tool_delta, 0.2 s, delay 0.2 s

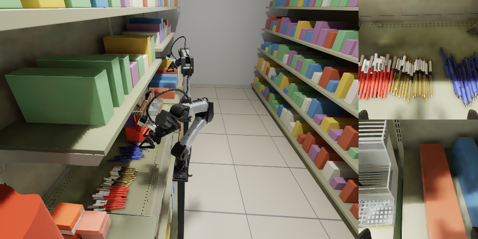R -98 493 1732, -82 55 11, 11 -3 99, 93. L -178 573 765, -85 53 3, 5 3 100, 93. Camera 804, 0 51 86, 100 0 0

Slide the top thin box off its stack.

L507454498499507504500
